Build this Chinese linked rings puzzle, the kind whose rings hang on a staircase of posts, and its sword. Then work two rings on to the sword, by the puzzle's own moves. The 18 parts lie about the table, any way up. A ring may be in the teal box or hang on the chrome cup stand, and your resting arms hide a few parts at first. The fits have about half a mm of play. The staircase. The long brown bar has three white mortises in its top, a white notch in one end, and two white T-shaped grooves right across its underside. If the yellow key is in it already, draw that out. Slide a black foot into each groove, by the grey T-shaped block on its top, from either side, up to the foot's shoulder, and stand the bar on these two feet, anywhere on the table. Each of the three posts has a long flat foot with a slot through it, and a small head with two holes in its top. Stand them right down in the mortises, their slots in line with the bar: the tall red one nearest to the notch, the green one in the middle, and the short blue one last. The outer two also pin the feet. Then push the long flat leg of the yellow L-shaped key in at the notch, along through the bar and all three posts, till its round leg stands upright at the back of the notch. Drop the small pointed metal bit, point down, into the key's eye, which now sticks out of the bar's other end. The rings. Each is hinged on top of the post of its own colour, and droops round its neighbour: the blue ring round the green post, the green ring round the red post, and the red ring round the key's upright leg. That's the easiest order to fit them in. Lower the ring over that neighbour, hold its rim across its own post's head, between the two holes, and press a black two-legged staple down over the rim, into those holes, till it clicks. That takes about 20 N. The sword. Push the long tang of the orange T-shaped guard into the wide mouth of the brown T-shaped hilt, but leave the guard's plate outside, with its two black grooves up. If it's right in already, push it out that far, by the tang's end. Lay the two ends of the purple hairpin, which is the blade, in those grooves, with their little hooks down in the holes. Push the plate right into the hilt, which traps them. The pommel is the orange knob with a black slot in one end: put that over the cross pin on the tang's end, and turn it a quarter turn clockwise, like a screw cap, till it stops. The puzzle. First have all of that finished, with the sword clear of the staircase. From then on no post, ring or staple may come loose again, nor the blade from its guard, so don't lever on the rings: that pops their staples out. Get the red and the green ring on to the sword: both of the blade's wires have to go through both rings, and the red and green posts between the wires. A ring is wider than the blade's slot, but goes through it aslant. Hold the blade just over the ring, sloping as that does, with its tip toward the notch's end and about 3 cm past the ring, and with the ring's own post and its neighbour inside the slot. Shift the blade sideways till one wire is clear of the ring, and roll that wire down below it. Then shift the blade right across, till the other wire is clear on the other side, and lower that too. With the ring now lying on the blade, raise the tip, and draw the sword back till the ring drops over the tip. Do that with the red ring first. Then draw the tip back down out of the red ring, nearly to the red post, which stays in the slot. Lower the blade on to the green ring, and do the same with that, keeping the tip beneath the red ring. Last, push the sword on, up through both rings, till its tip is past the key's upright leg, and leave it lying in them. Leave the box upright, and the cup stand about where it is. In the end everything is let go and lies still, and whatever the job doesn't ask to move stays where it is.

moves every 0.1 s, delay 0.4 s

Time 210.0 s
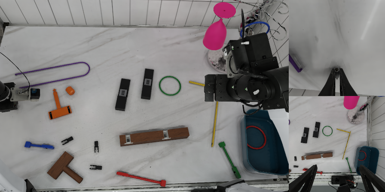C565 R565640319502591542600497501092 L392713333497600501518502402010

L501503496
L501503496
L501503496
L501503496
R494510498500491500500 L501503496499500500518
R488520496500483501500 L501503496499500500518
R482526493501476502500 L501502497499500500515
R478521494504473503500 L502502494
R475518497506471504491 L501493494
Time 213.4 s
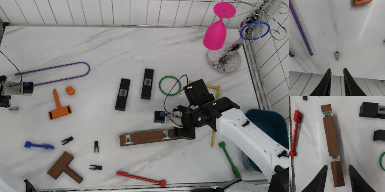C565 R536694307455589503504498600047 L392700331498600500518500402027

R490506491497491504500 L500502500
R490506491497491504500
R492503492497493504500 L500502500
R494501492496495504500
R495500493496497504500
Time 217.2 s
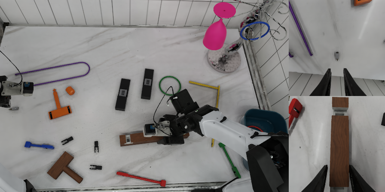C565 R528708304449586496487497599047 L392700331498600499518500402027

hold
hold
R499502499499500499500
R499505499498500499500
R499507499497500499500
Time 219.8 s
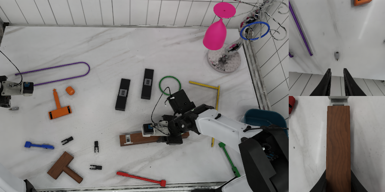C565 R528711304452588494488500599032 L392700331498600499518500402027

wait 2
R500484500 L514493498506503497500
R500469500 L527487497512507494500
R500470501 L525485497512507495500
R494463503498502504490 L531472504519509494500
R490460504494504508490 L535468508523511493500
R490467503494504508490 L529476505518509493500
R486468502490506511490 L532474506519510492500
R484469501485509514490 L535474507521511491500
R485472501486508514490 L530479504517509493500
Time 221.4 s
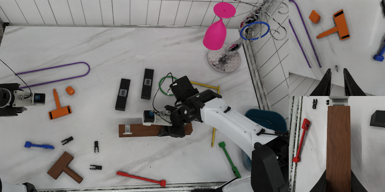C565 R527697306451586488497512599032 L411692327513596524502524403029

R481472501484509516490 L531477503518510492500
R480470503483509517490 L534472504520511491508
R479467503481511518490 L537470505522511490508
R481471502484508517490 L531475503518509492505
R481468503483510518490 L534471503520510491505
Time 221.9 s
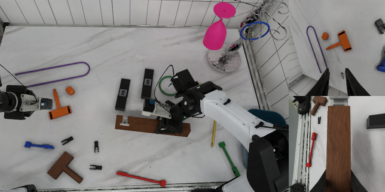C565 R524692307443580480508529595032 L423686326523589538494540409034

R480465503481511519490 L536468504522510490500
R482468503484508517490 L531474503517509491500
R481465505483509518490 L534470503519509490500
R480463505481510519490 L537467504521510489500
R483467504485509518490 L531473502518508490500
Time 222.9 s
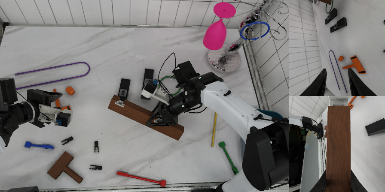C565 R517681309426561472523562575032 L446675325547567558484571432048

R485461506488508520490 L529468501518508490500
R485458505487508521490 L532464500520509489506
R485452505487509522490 L534460500523510488506
R487454504492506521490 L528466499519508490500
R486450505492506521490 L531462498521509489500
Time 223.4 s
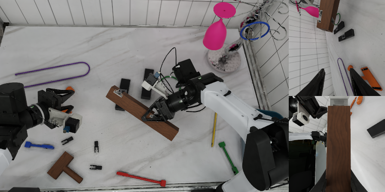C565 R513677311417549473528578557032 L458669323559552562483583447054

R484447506491506523490 L534457499523510488500
R487453504494504520490 L528463498520508489500
R486449503494504521490 L530462497521509489500
R485446504495504521490 L530462498521508488500
R488449501499502519490 L527466497519508489500
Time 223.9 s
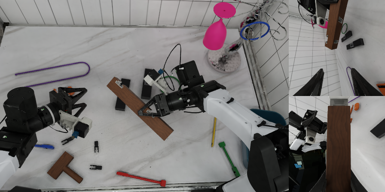C565 R510672313409537480529589534032 L469663323569536563485592464059

R489447501501501518490 L524466497518507489500
R490447502504501518490 L520465498518505490500
R491450500505501517490 L521466496517506490500
R492453499507500515490 L517469496515505491500
R494456499510500513490 L511472498513503492500
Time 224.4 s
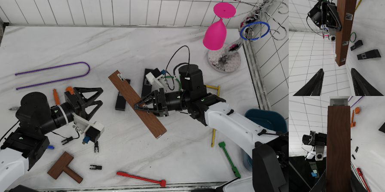C565 R506668315404524488523597509032 L481657321579520558489598482059

R495457500511501513490 L506476498510501493500
R495459500510502512490 L503479498508500494500
R495460501509504512490 L501482498506500495500
R495459502510505512490 L500485498505500495500
R496459502510505512490 L500486498504500496500
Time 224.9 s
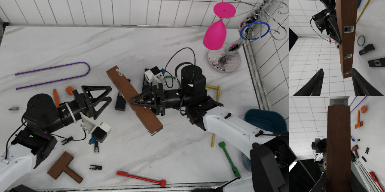C565 R503662316402515490515599495032 L488652321584508554494600495059

R497460502511505511490 L500487498504500496500
R498461501514504510490 L500488499503500497500
R499463500516503509490 L500490499503500497500
R500465499517502509490 L500493499
R501465499518501509490 L500495499
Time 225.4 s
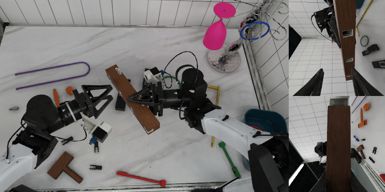C565 R501659316401510494511598485032 L488650321584504554496600499059

R501466499518501509490 L500498499
R501466499518501509490
R501468499518501508490
R500473499515500507490
R500481500512500505490
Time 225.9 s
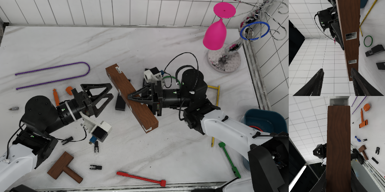C565 R501658317401510496510598482032 L488647321584500554499600501059

R499489501509500504490
R499493502507500503490
R499495501505500502490
R499498501
hold
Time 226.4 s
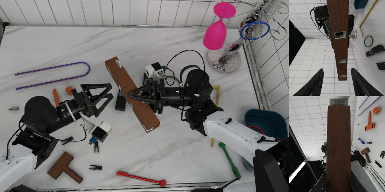C565 R501652316400504497505600492032 L488647320584500554499600502059

R500502502
R500502501
R500502502
R500502502
R500502502
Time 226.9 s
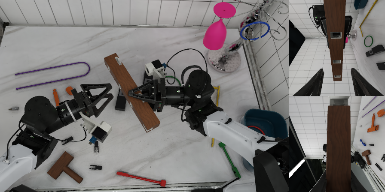C565 R501650316400502497502600498032 L488647320584500554499600502059

R500502502
R500502501
R500502501
R500502501
R500502501
R500502501
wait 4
L508501505
L515501510499500500500
L517501513
L516495516
L513488516503499498500
L512486514504499498500
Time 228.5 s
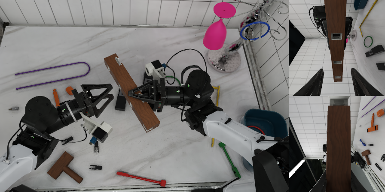C565 R501650316400502497502600497032 L490648320585501553498600501059

L508487512504499498500
L508488510503499498500
L508489510503499498500
L510489510503499498500
L510490511503499498500
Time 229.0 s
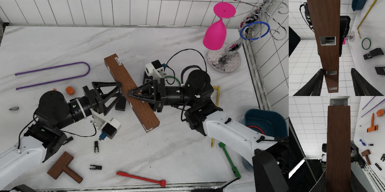C565 R501650316400502497502600497032 L495651323585504552497600497059

L508490510503499498500
L505489509504499498500
L503489508504499498500
L503488507504499498500
L503489506504500498500
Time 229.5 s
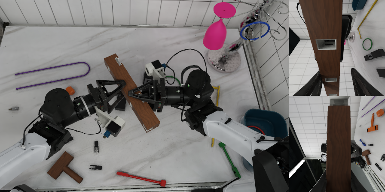C565 R501650316400502497502600497032 L498651325585505553496600497059

L503489506503500498500
L502491505503500498500
L501494503
L500498502
hold
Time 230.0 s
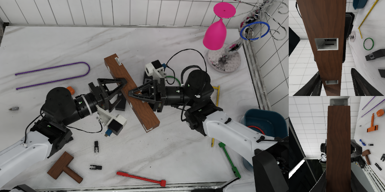C565 R501650316400502497502600497032 L498650326585504553497600498059

hold
L499500500500500500461
L499500500500500500461
L500500500499500500479
L500500500499500500489
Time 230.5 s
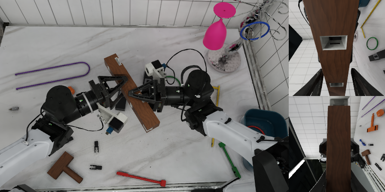C565 R501650316400502497502600497032 L499648327585501553498600500059

L500500500499500500489
L500500500499499500489
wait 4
R500500500500500500518
R500499500500500500518
R500500500500500500514
L500494499503501499490
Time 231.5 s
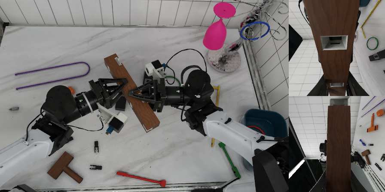C565 R501650316400502497502600497032 L499648327585501553498600501032

L500494499503501499490
L500493499503501499490
L500494499503501499490
L500494499503501499490
R509502500 L499494500503500499490
R516502500 L499494500503500499490
R520502498 L500494500503500499490
R518502498 L500495499
R516503496 L500496499
R515504495 L500497500
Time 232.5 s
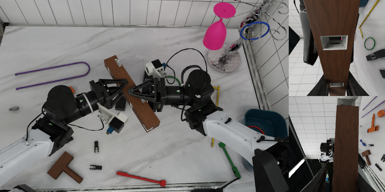C565 R501650316400502497502600498049 L499650327584504554497600497032

R515505495
R515506495
R514506495497500499500
R514507495497500499500
R513507495497500499500
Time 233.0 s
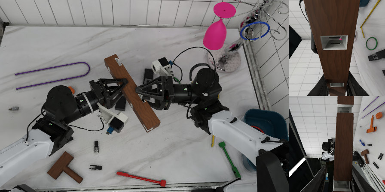C565 R506649317400501497501600500049 L499648327584502553498600500032

R509507495496499499500
R506507495496499499500
R505507494496499499500
R505507495496500499500
R504507495496500499500
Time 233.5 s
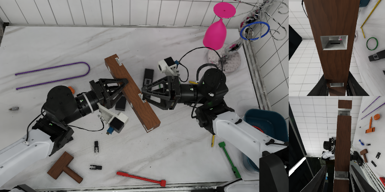C565 R510648318400501497501600501050 L499648327585502553498600500032

R504507495496500499500
R503506496496500499500
R502506497496499499500
R500507498495499499500 L499496500
R499508500495500499500 L499494500
R499507501496500499500 L499494500
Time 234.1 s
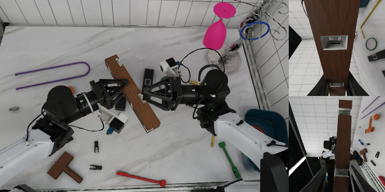C565 R511648317400501497501600501050 L499649327585503553497600499032

R499505501497500499500 L499494500
R499504502 L500494500
R499504502 L499494500
R499504501 L499495500
R499503501 L500496500
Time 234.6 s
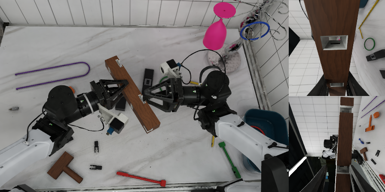C565 R512649316400501496501600500050 L499650327585504553497600498032

R499502501 L500497500
R500502501
R500500501
hold
hold
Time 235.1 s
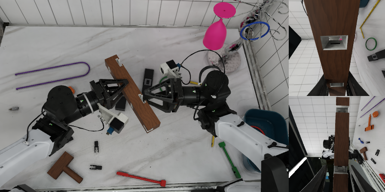C565 R512650316400501496501600498050 L499649327585502553498600499032

hold
R505507499504504493500 L497496497
R510516497506508487500 L494491494
R514520494509511481500 L491487491
R517520495512513479500 L491489490
R517524497513513476500 L492495491496501502490
R518530498511514475500 L493500492494501503490
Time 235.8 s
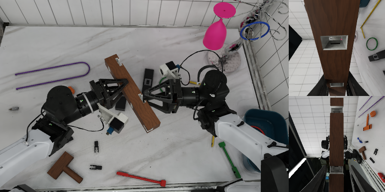C565 R512652316400505497505600496050 L499647327585501553498600501032

R517531499511514474500 L492499491494501504490
R517528500511514475500 L491494490494501503490
R514528501512513475500 L490486488495501503490
R514530502511513475500 L491480488496502502490
R513530504510513475500 L497472495496502502490
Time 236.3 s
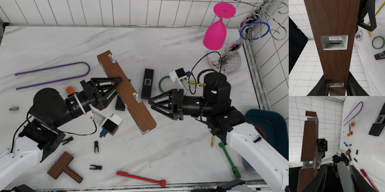C565 R518660314405529515530595506050 L495639323584497554500600505032

R513528506510514477500 L504467501495502503490
R511521507509512481500 L507475505494502503490
R511518509509511483500 L516487515493501503490
R510516511509511483500 L525502525492501504490
R508515510509510484500 L531510532490501505490
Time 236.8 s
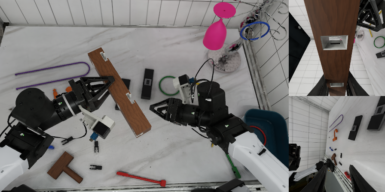C565 R521670314421551532557581511050 L491628319584497554501600505032

R506520513509512482500 L523514525491500505490
R506524516510513479500 L512511513494499503490
R505526521511515478500 L505506504496500502490
R505523525513516477500 L505504502497501502490
R504518530515517478500 L505504502497501502490
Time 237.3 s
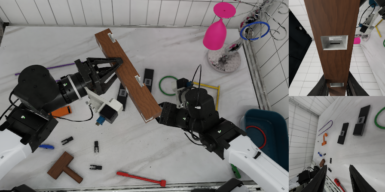C565 R522676316437563546574566512050 L497619325585498553500600504032

R502513534516517478500 L505504502497501502490
R498506538518517479500 L505504501
R496503540518516480500 L504505502
R498496530515513487500 L502506502
R500496527514512488500 L501504502
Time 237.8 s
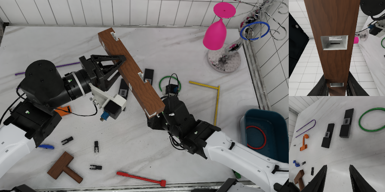C565 R521691320465574557592539506050 L498620327584500554499600502032

R500495524513511489500
R496498524512510489500
R497498519510508491500 L500497500
R499497515509507493500 L499498500
R500494514509507494500
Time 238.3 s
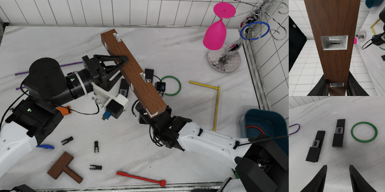C565 R519697329490571570599517497050 L499621328585503553497600499032

R498495513508506494500
R497496512507506494500
R497497511507505494500
R498497510506505494500
R500498508505505495500
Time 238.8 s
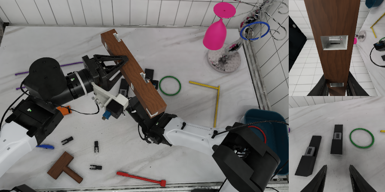C565 R517700335503566575599506492050 L499621328585503553497600499032

R500496506505504497500
R501495503504503498500
R501495502503502498500
R501495502503502499500
R501495502503502499500
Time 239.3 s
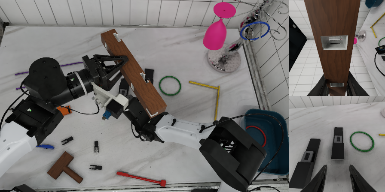C565 R516702338509562578599500488050 L499621328585503553497600499032

R500496501502502499500
R499497501
hold
R502501499
R502502499
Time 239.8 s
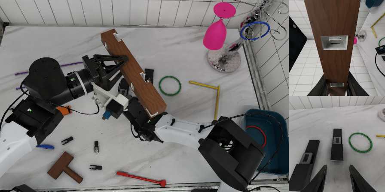C565 R516701338511561579599499487050 L499621328585503553497600499032

R502502499
R501502499
hold
hold
R501509505
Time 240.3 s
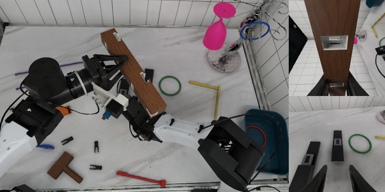C565 R516700339512560579599499486050 L499621328585502553497600500032

R501515509
R501518512
R501515512
R500508513502498503500
R498505512502498504500
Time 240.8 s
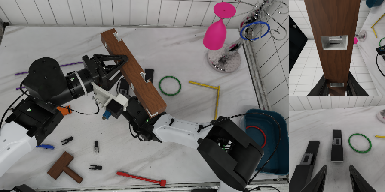C565 R516701339513560579599498486050 L499621328585502553497600500032

R498505511502497503500
R499508509501497502500
R500509509500498502500
R500509508500498502500
R500507506500498502500
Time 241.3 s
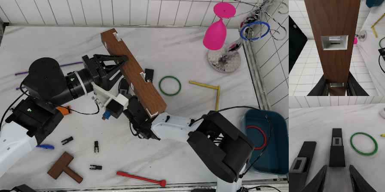C565 R516706342513559580599499484050 L499621328585502553497600500032

R499504504500497502500
R499502503500497502500
R499502502
R500503501
R501503500
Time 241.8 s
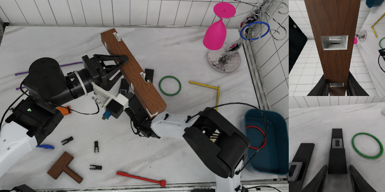C565 R516709345513558580599500484050 L499621328585502553497600500032

R501503500
hold
hold
hold
hold
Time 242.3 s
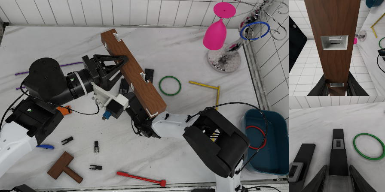C565 R516709345511559580599501486050 L499621328585503553497600499032

hold
R501502500
R501504500499501499500
R500507500
R500509500498501498500
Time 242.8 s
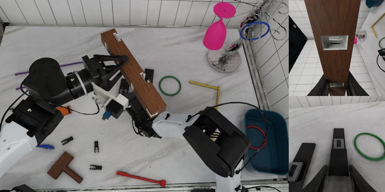C565 R516709346510559580599502487050 L499621328585503553497600499032

R500508500
R500504501
hold
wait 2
R499500502
hold
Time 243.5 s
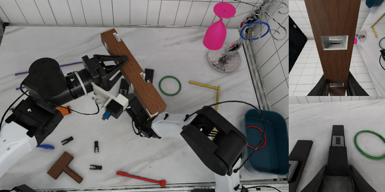C565 R517712345511560579599500487050 L499621328585502553497600500032

hold
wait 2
R500499500501500500476
R500499500501500500476
R500499500501500500487
R500499500501500500489
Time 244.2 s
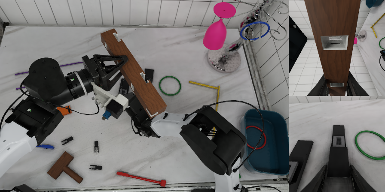C565 R516712345511560579599499487050 L499621328585502553497600500032

R500499500501500500488
R500499500501500500488
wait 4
R500484500
R501469500
R501469500
R497458493
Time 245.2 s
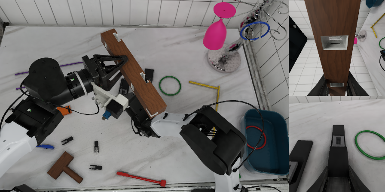C565 R516712345511560579599499487038 L499621328585502553497600500032

R492449488502499502490
R492453490503500503490
R488456482503499503490 L499507499496497502490
R487463474503499503490 L497514498491495505490
R488467466 L495520498488493507490
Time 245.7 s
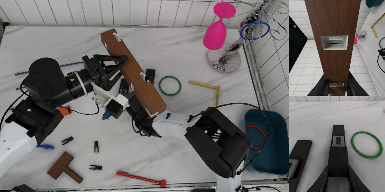C565 R518709344513562578599496487038 L499621328585502553497600500032

R488468461503499502490 L495525498485492508490
R492472459502500502490 L495527499484492509490
R495476458502500501490 L495527499483492509490
R500481470 L496519500487494507490
R501482469 L496514499487493506490
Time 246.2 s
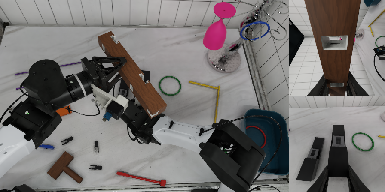C565 R512698334508562578600498492038 L498623327582508557494600494032

R500482467502502500490 L496509498488493505490
R497480460502501500490 L496509497487493505490
R497479469 L497504498490495503490
R498479470503501502490 L497506498489494504490
R497479470504502502490 L497508497488493505490
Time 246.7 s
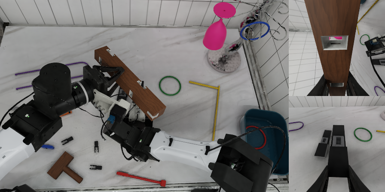C565 R507695320504562579600498496038 L496635327574527561485596476032

R495478464504501502490 L498510496487493506490
R494477471504501503490 L498508498489495504490
R496482472504501502490 L497513499488494505490
R498486471503502501490 L497517500486493506490
R496490465504501500490 L498520499484492507490
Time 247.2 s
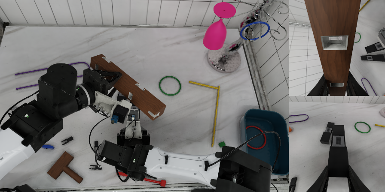C565 R504694305502563578600497499038 L494639326567540563481591463032

R497492473503501499490 L500516499487494505490
R502492494503502498490 L498521498484493507490
R506490514503503497490 L496526497481491509490
R506488518504503498490 L496531497478489511490
R504488512504501498490 L494536495476488512490
